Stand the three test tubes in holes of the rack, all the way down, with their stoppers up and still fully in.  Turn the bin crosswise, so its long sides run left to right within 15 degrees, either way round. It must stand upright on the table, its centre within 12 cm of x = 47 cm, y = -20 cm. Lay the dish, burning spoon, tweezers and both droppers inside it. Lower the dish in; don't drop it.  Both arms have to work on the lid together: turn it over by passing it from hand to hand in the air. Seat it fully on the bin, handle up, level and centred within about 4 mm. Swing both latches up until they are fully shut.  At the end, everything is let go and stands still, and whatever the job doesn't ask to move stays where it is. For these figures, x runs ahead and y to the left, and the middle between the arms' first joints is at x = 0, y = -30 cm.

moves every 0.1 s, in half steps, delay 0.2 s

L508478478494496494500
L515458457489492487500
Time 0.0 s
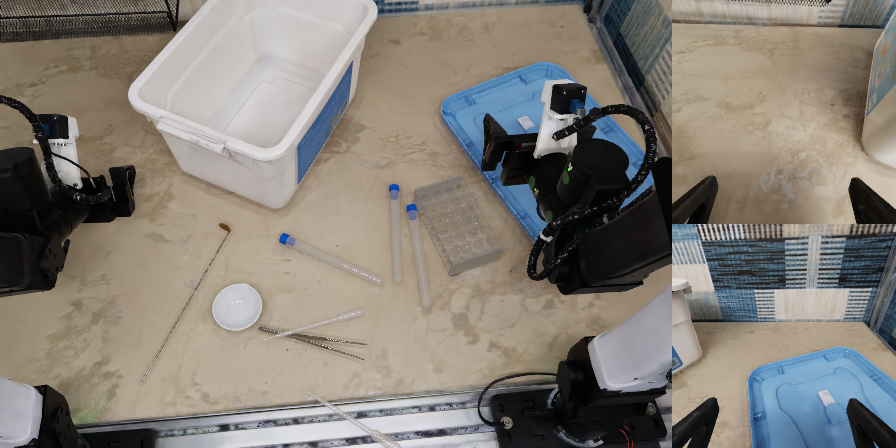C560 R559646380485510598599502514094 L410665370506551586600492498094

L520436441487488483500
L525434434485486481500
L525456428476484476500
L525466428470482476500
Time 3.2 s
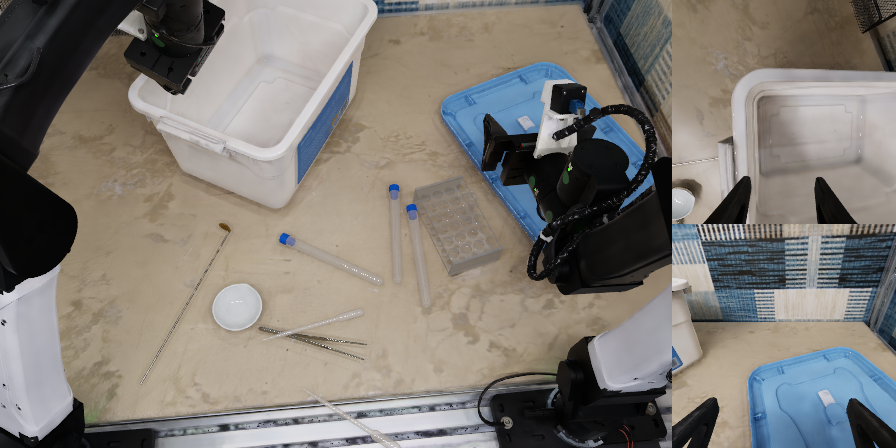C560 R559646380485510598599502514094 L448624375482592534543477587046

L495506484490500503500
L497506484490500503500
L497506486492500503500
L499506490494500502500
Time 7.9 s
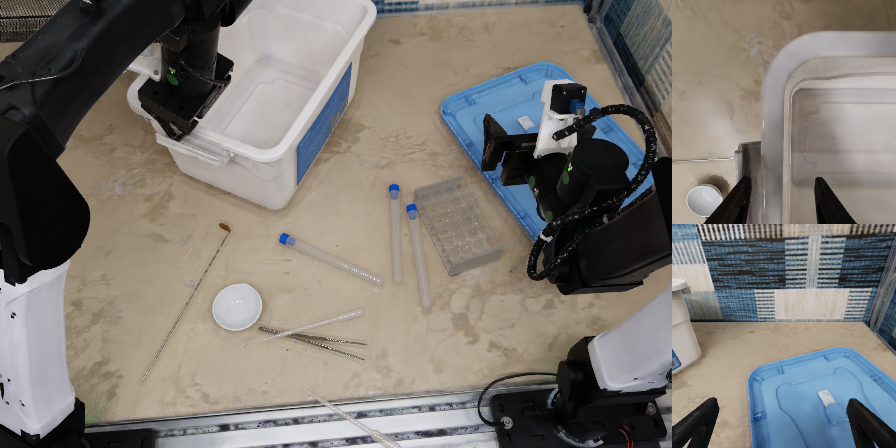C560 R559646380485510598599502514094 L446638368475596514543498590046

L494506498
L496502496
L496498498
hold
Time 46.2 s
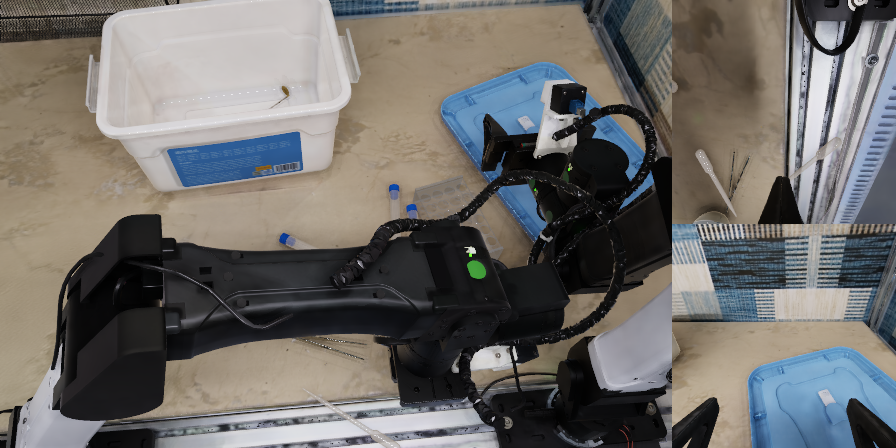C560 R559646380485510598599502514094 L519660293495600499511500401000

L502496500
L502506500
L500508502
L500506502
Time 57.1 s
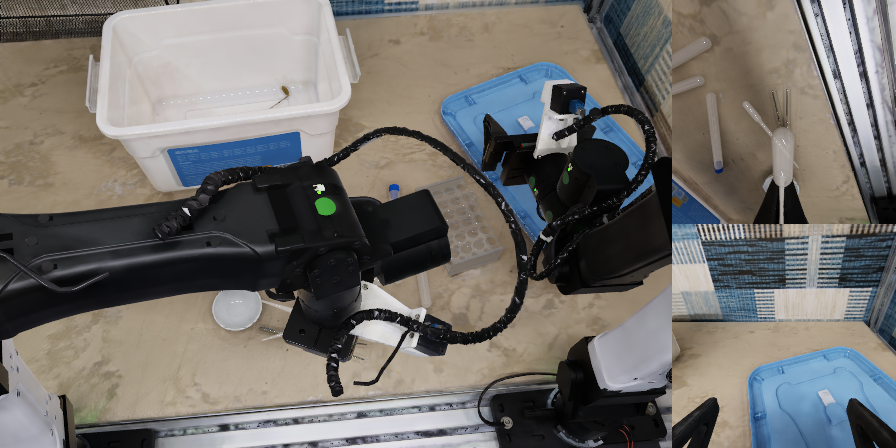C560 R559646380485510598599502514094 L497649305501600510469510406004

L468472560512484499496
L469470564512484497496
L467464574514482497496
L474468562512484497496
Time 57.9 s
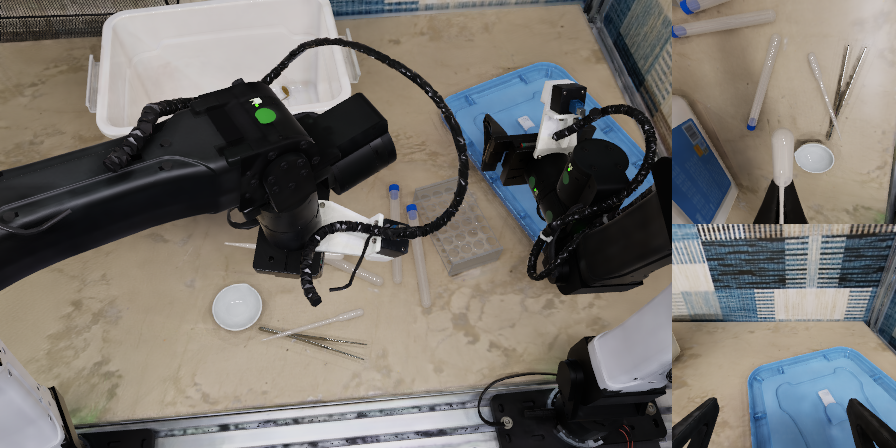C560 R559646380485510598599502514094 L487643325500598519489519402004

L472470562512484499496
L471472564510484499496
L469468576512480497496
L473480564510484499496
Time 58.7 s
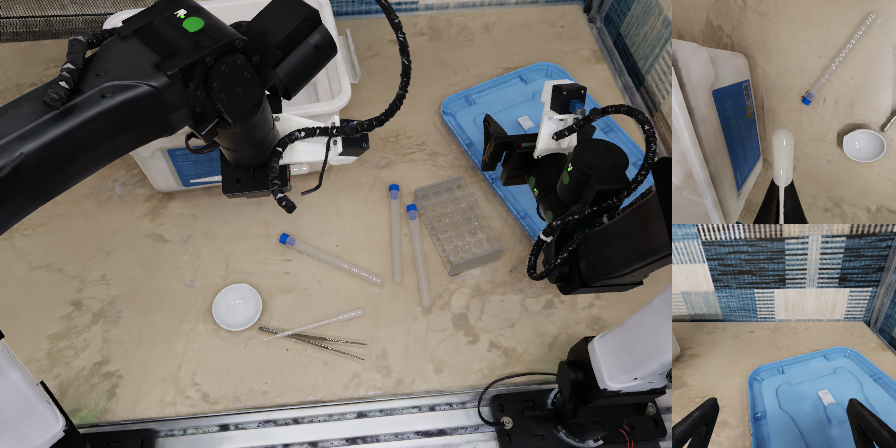C560 R559646380485510598599502514094 L477633345501596529511529405004

L473490564508482503496
L473494570508482503496
L470492582510478503496
L473496568508480503496
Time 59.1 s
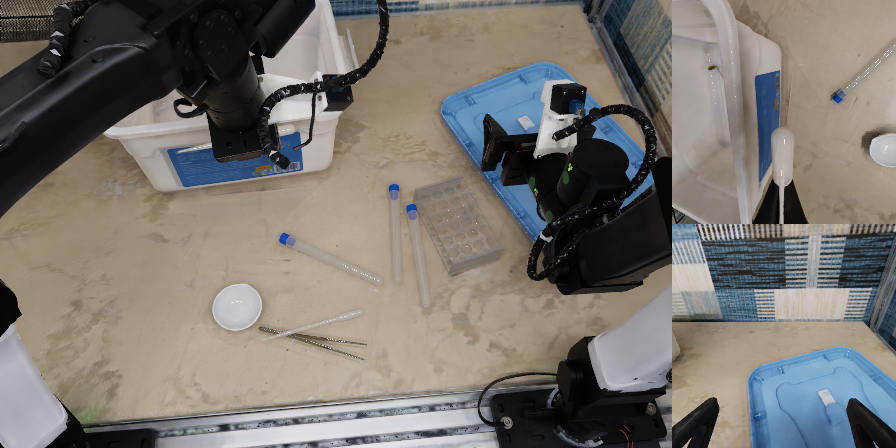C560 R559646380485510598599502514094 L472629356499594534521533408004

L471498568508480503496
L471500572510478503496
L466500586512474501496
L471504572510476503496
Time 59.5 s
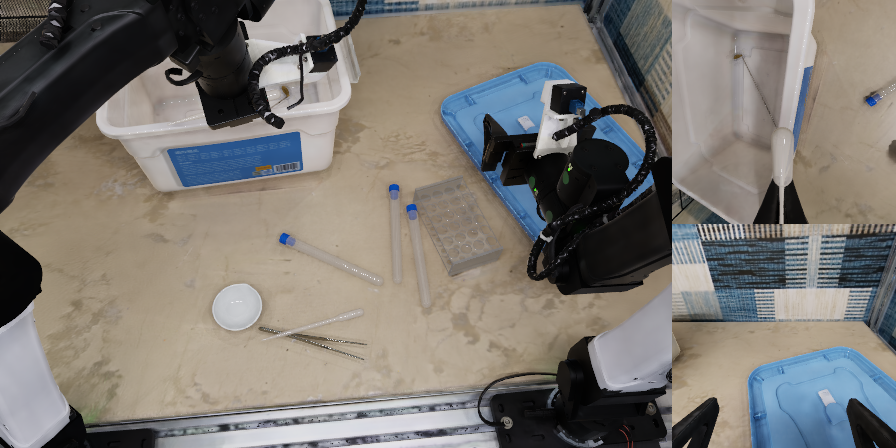C560 R559646380485510598599502514094 L468626366496592538529538412004

L471510572510476503496
L471512576510474503496
L466514588512470503496
L469516572508474503496
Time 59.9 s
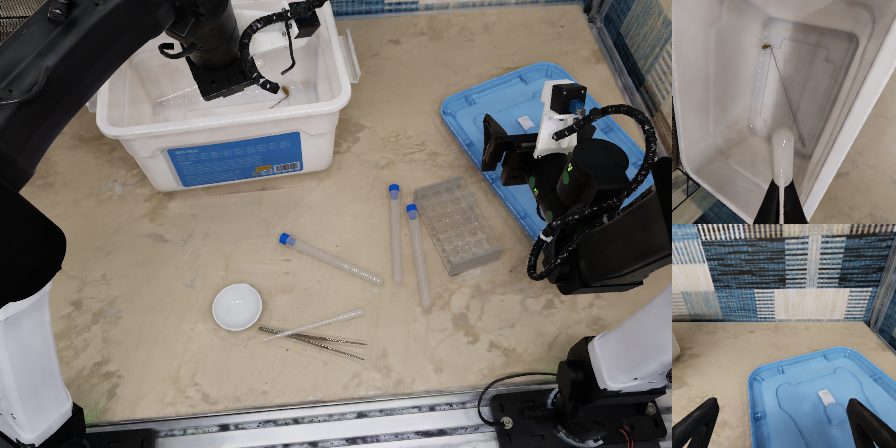C560 R559646380485510598599502514094 L463626376491591541537541417004

L469536564506476504496
L472550560504480504496
L471562570504478504496
L478548563506482502496
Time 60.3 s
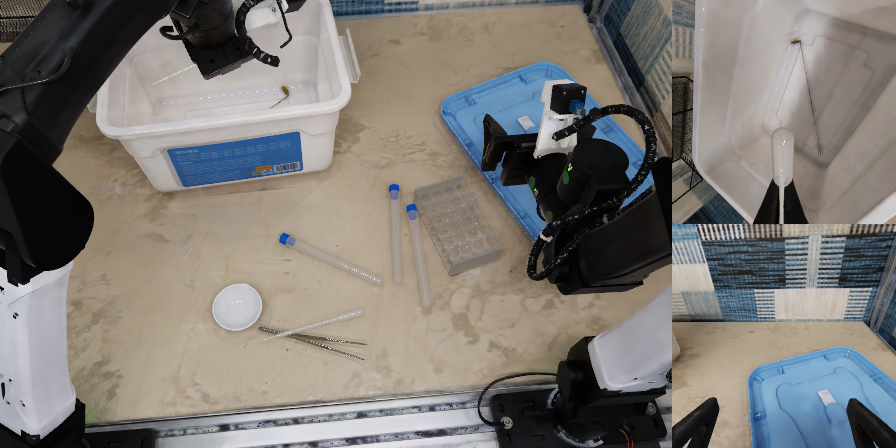C560 R559646380485510598599502514094 L458628387485589543546545423004

L484558555504486502496
L489566543502492502496
L491584543500492502496
L489582535498494502496
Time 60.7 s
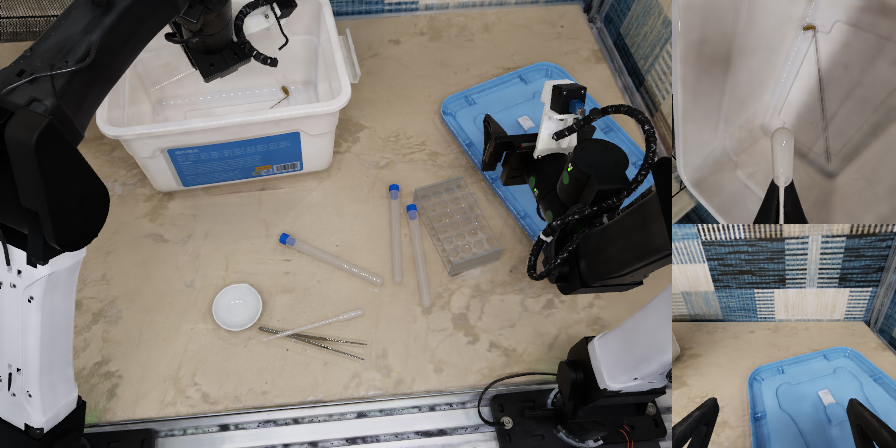C560 R559646380485510598599502514094 L454636393481589541550545426004

L490594533496494504496
L492596531496496504496
L493604536496498504496
L494588530
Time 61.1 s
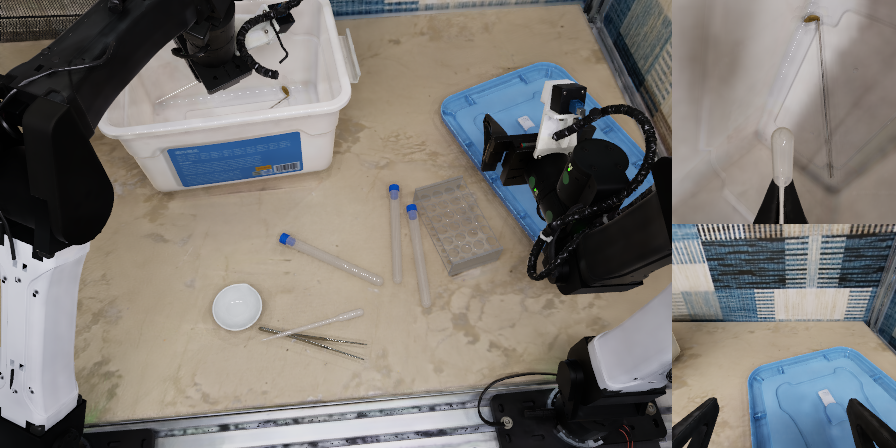C560 R559646380485510598599502514094 L452646396479590538551543426004

L492592530494498504496
L492588528494500502496
L492590528494500502496
L492586524
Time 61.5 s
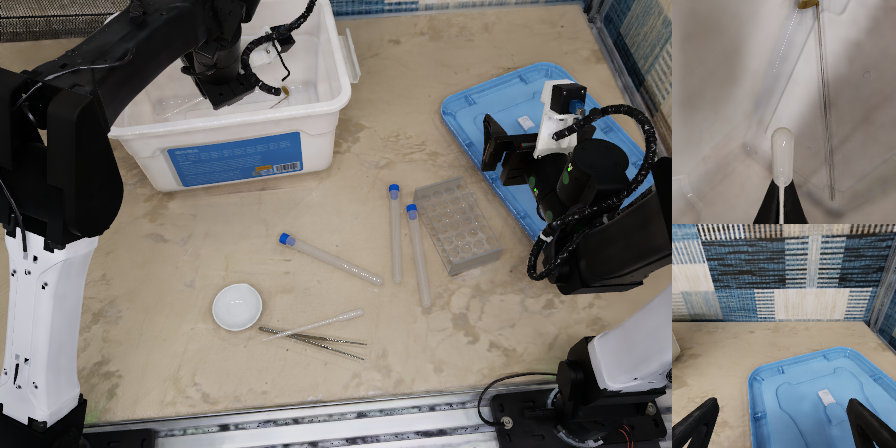C560 R559646380485510598599502514094 L451656399477591535551542425004

L497564516
L499558512
L499554514498500500496
L497558512
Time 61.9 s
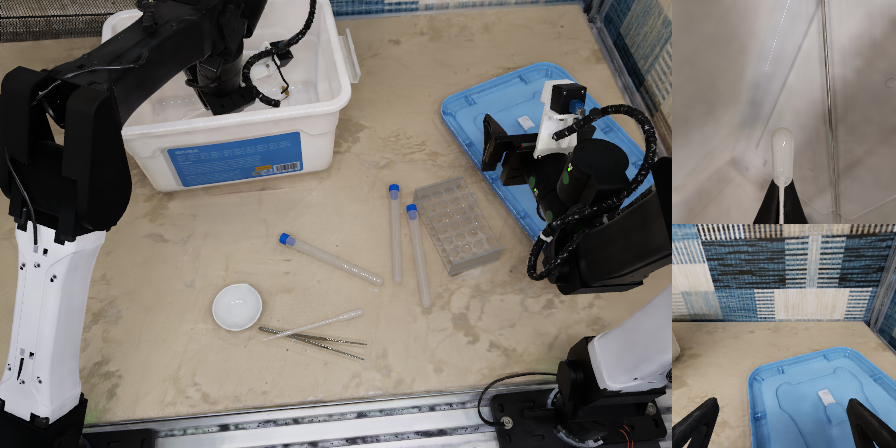C560 R559646380485510598599502514094 L450665401476591533551541424004

L497560510
L497556508
L495554508
L495554508
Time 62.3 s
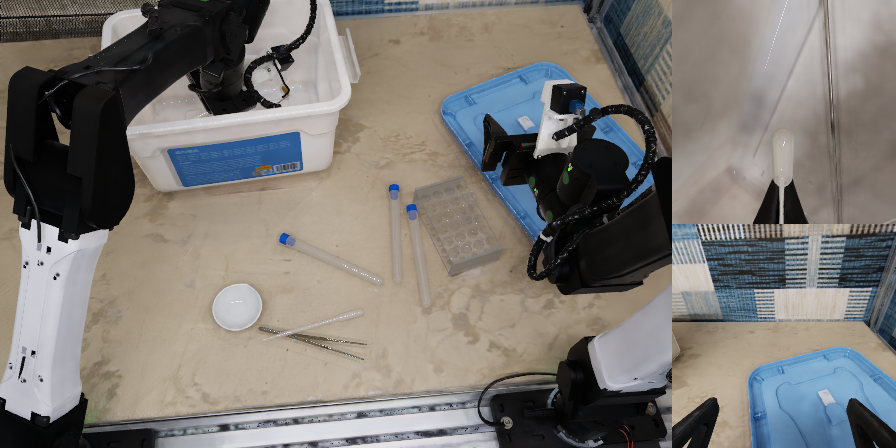C560 R559646380485510598599502514094 L450668402476591533551541424004

L495554508
L496552506
L498546504
L498540502
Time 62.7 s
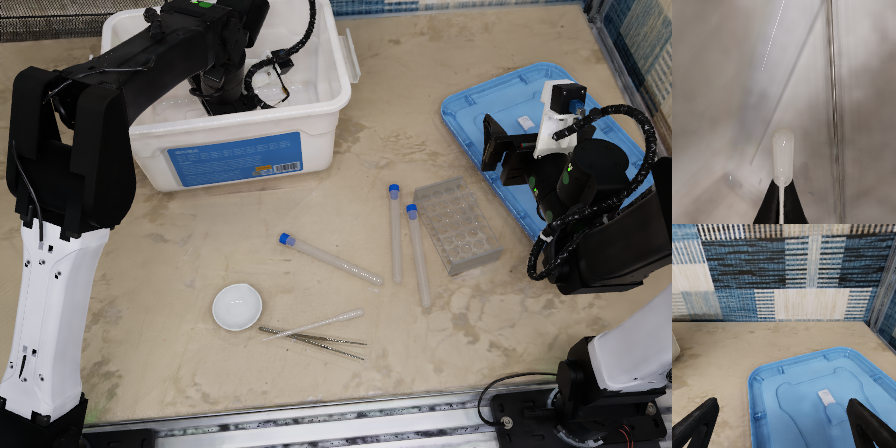C560 R559646380485510598599502514094 L449671403476591533551541425004

L498538502
L498538500
L498538500
L498534498494500502496
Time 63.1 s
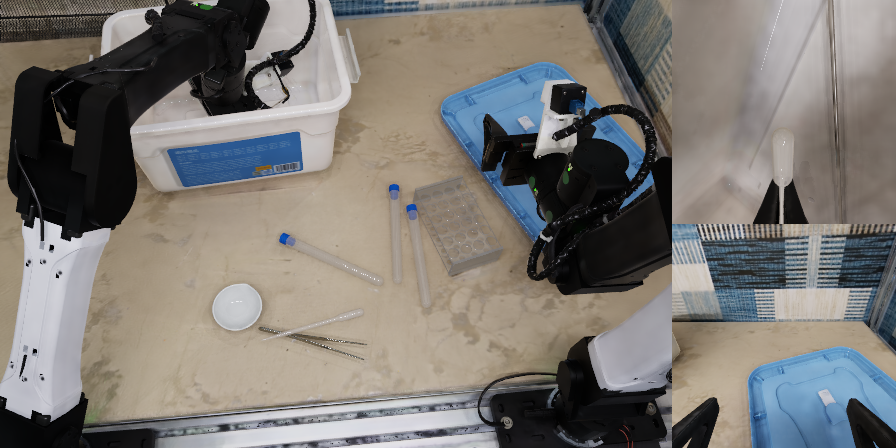C560 R559646380485510598599502514094 L449672404477591534551541425004

L498520500
L500506500
L500492504
L500492504
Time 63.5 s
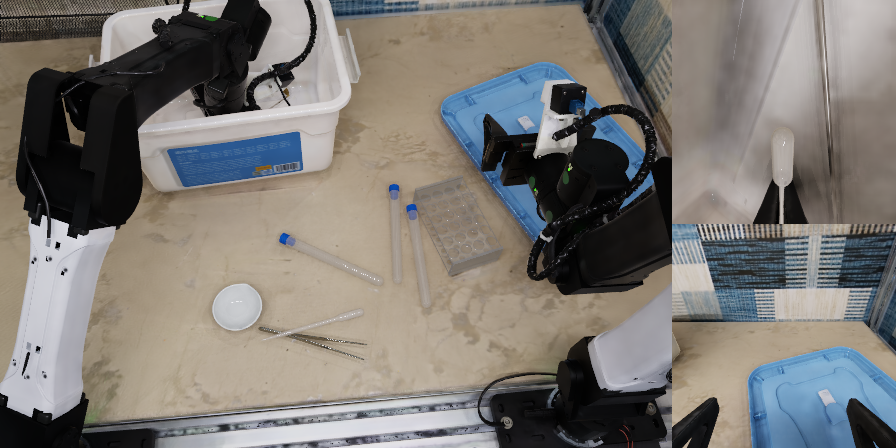C560 R559646380485510598599502514094 L449677403476592531551539423004

L500484502502500500514
L500476502502500500508
L502478502502500500523
L502480498500502500516
L502482498500502500510
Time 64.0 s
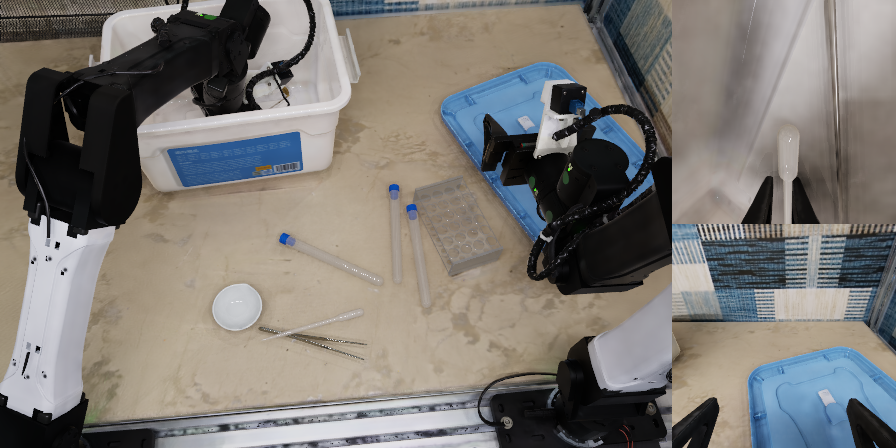C560 R559646380485510598599502514094 L448677404475592532551540424017

L502486494
L502486494
L502486494
L507442486502500498500
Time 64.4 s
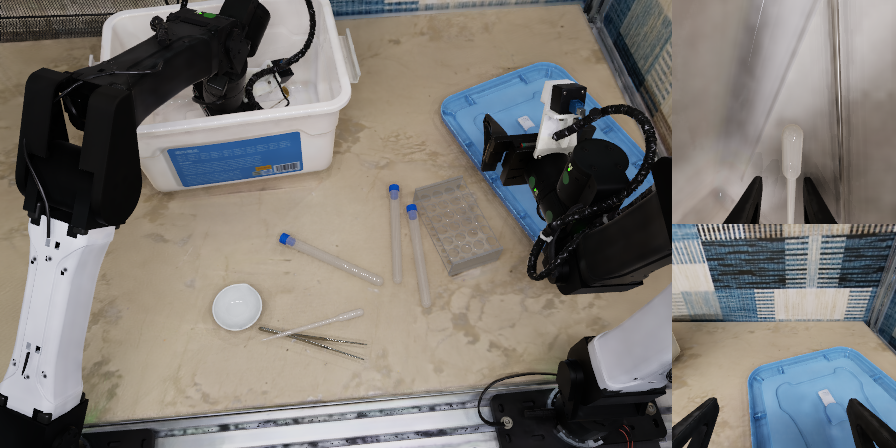C560 R559646380485510598599502514094 L448676404475591532551540424030

L514398479508500497500
L518356475514500495500
L524318478525500492500
L521350487523498492500
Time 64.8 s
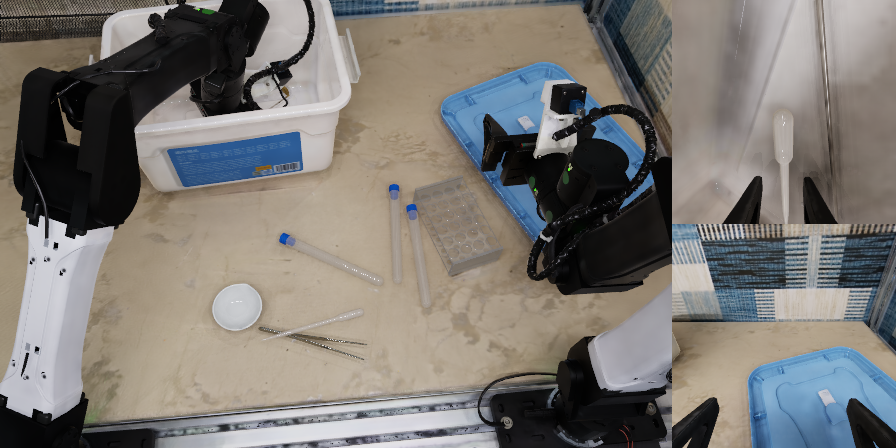C560 R559646380485510598599502514094 L448673401475592529550538422030

L519358485523496494500
L514368479518496495500
L519364461514496495500
L524346450517498491500
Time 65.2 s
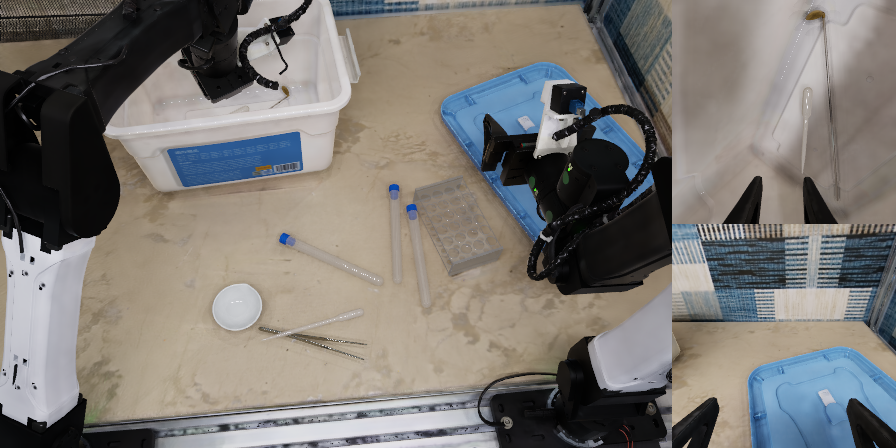C560 R559646380485510598599502514094 L452651400479590538551543425030

L531360434517500487500
L530388422513502485500
L532420416507504482500
L524456444503502486500
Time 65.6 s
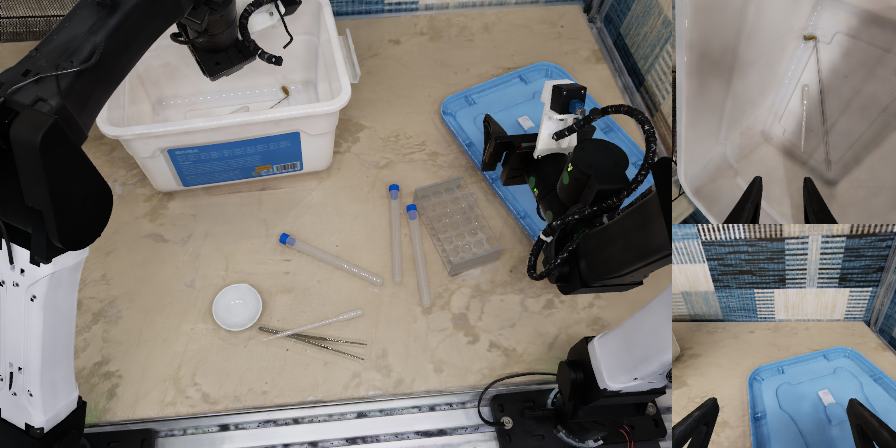C560 R559646380485510598599502514094 L456636394483589542551545426030

L530480444499504486500
L535494436497506484500
L542494421497508480500
L540476445503506480500
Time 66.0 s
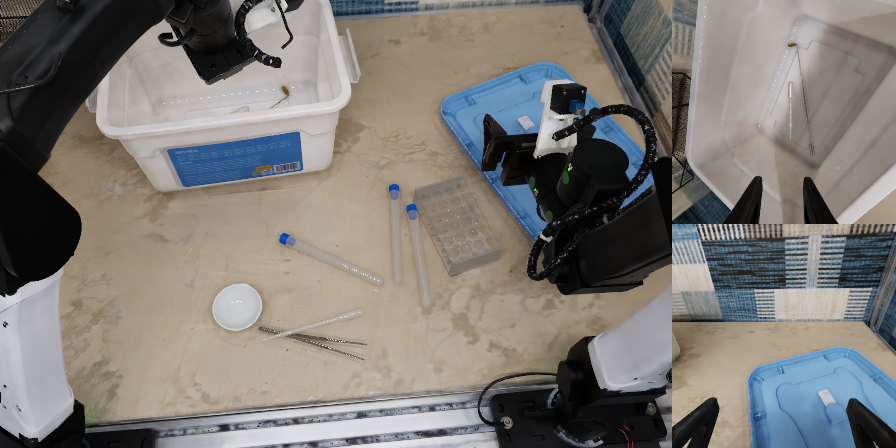C560 R559646380485510598599502514094 L459627382489590543550542424030

L544472451508506476500
L544482447506506476500
L547498429500508476500
L542490449504506478500
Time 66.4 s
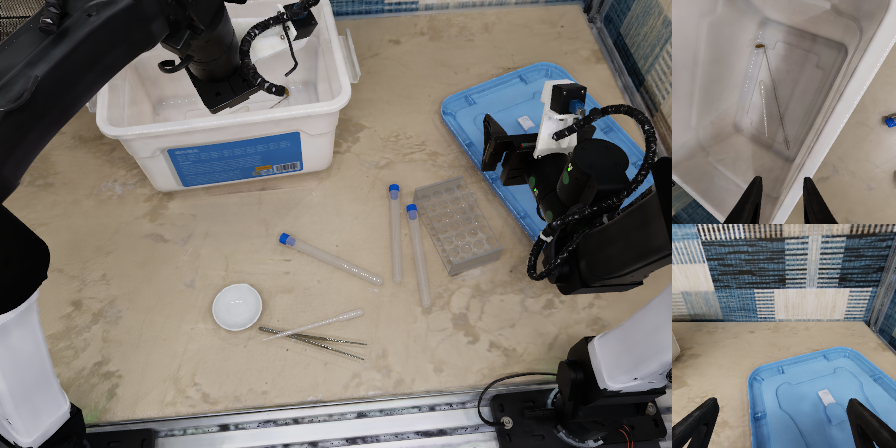C560 R559646380485510598599502514094 L464627373495592540548537420030

L543492453504504476500
L546500449504504476500
L551512433500508476500
L544502451502506478500
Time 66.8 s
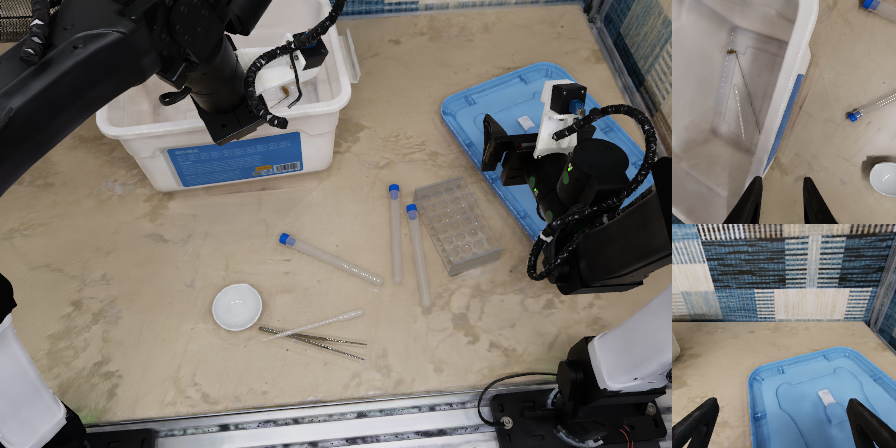C560 R559646380485510598599502514094 L469629361504593536546530416030

L543504457502504476500
L543512455502504476500
L546524439498506478500
L543512453499506480500
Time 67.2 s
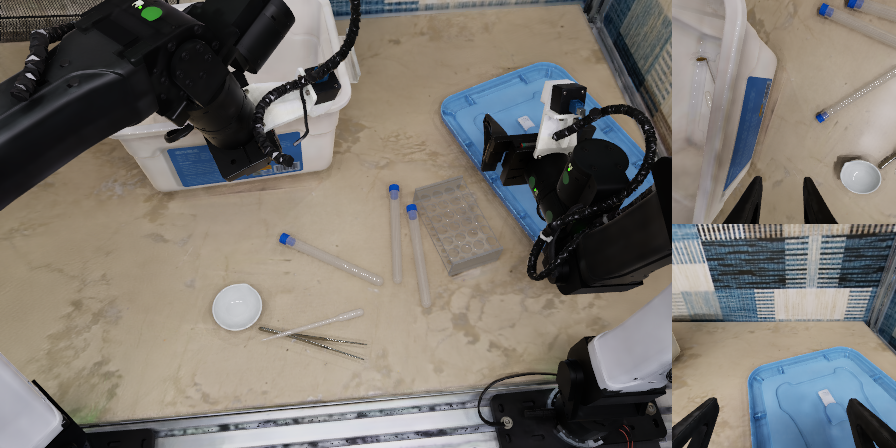C560 R559646380485510598599502514094 L474633351511594532544524413030

L543514459500504478500
L543522457500504478500
L546534443496506478500
L541520457497504480500
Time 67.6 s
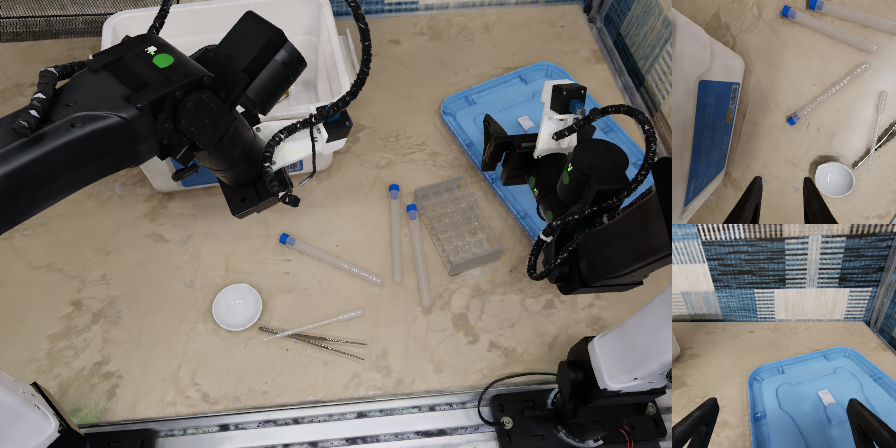C560 R559646380485510598599502514094 L478638342517595527541518410030

L543520461498504478500
L545524459498502478500
L548536441496506478500
L541522457497504480500
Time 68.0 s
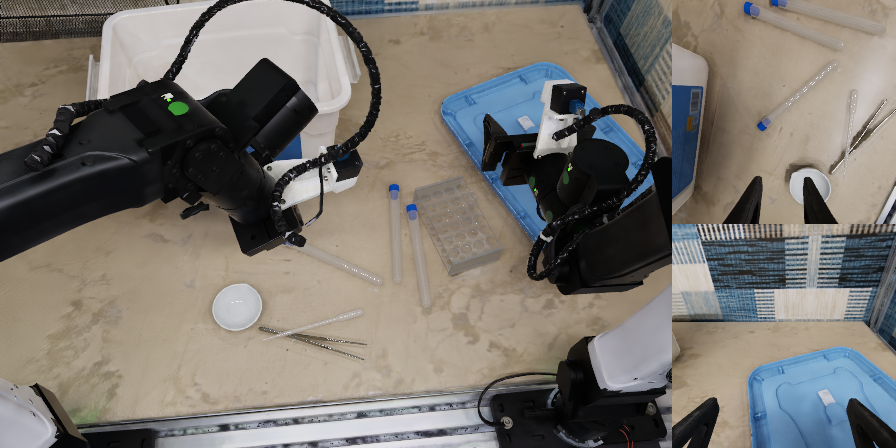C560 R559646380485510598599502514094 L482645333522595522538512408030

L543522461497504480500
L547524461498502478500
L550534449496504478500
L543526459495504480500
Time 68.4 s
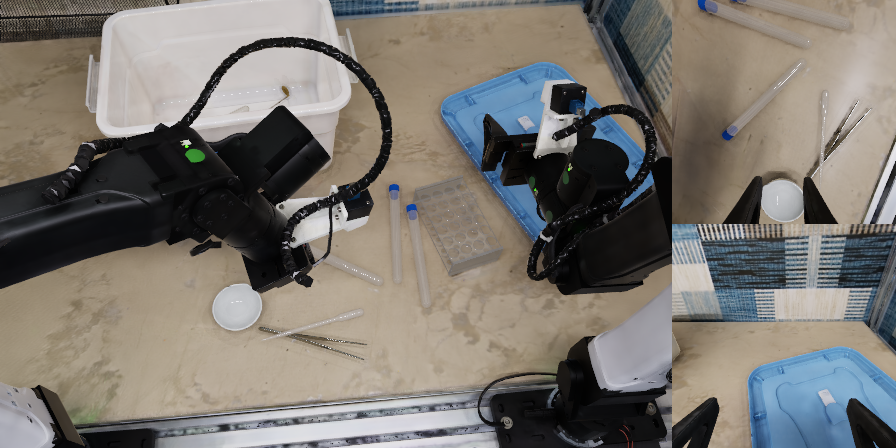C560 R559646380485510598599502514094 L487652325527595517534507406030

L542522479499500480500
L540520497501498482500
L538526499501498484500
L534530496501500488500
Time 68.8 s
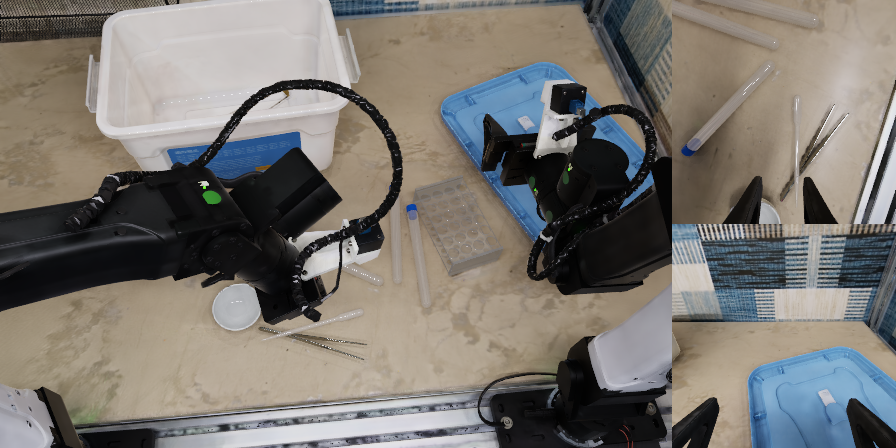C560 R559646380485510598599502514094 L491658318531594513532503405030

L530532496499500490500
L526528496499500492500
L524522496499500492500
L522522496499500492500
